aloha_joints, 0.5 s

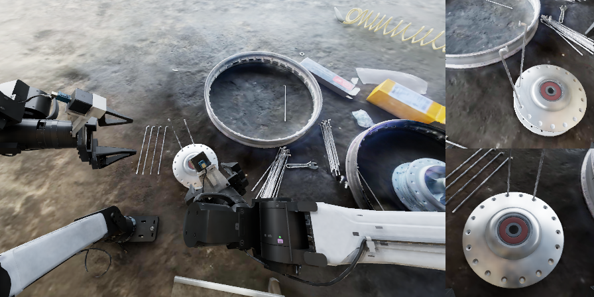R joints 87 83 57 -28 38 38, 125 39 158, 64 43 -64, 57 -82 3, 94. L joints 20 71 62 -84 59 92, 215 233 222, 26 -81 -52, -95 -32 3, 94. Camera 26 2 565, 41 0 -91, -1 -100 0
[0.343, 1.242, 1.076, -1.467, 1.028, 1.613, 0.99, 1.515, 1.443, 0.995, -0.492, 0.664, 0.665, 0.99]

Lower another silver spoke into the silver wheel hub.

[0.342, 1.237, 1.078, -1.461, 1.063, 1.614, 1.00, 1.522, 1.417, 1.000, -0.492, 0.683, 0.659, 1.00]
